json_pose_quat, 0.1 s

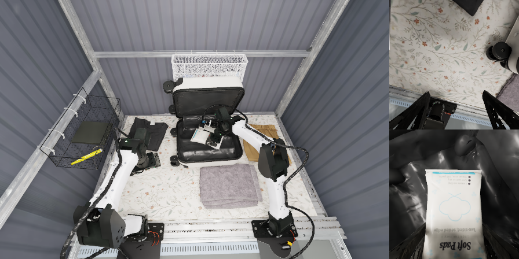R 456 -33 100, 24 46 -86, 92 -39 5, 81. L 240 289 164, 17 6 -98, 33 -94 0, 92. Camera -120 72 882, 64 -2 -77, -3 -100 1
{"right": {"position": [0.456, -0.033, 0.100], "rotation": [0.129, -0.799, -0.537, -0.236], "gripper": 0.081}, "left": {"position": [0.240, 0.289, 0.164], "rotation": [0.015, -0.982, -0.166, -0.087], "gripper": 0.092}}

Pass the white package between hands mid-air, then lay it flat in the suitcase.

{"right": {"position": [0.447, -0.029, 0.068], "rotation": [0.158, -0.793, -0.548, -0.215], "gripper": 0.077}, "left": {"position": [0.242, 0.291, 0.166], "rotation": [0.018, -0.981, -0.167, -0.100], "gripper": 0.093}}
